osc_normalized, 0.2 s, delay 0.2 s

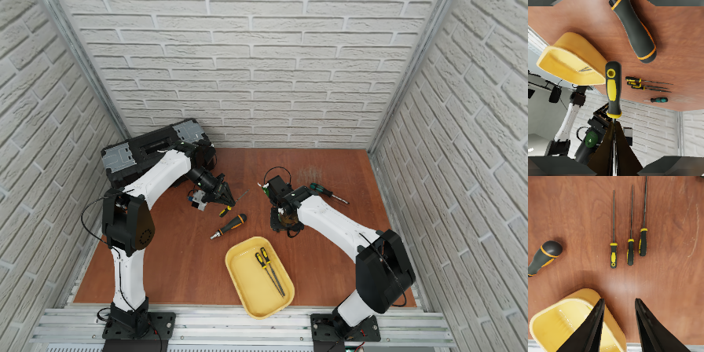R 285 -130 117, 26 2 -96, -1 -100 -3, 39. L 333 48 171, -28 -68 -68, 96 -14 -26, 3. Camera -112 -55 888, 62 -1 -79, 1 -100 1

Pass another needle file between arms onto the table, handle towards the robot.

[-0.031, 0.254, 0.055, 0.080, -0.318, -0.108, 0.14, 0.003, 0.001, -0.004, -0.003, 0.000, -0.006, 1.00]
